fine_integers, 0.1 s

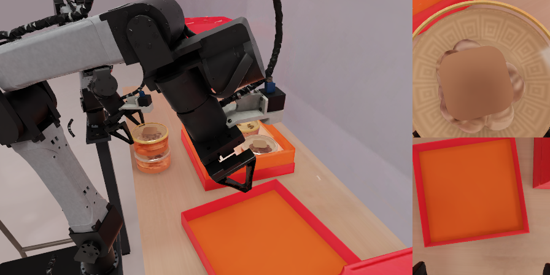R 247 -397 295, 46 0 -89, -1 -100 -1, 92. L 125 61 108, 47 -27 -84, -50 -86 0, 87. Camera 92 -737 586, 26 80 -54, 95 -30 1
24749,-39660,29451,-30489,121,-7393,9240,12549,6095,10792,27855,-7518,8181,8689

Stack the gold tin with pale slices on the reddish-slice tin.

24759,-39661,29423,-30484,122,-7394,9320,12726,5908,9689,27920,-7612,8148,6048
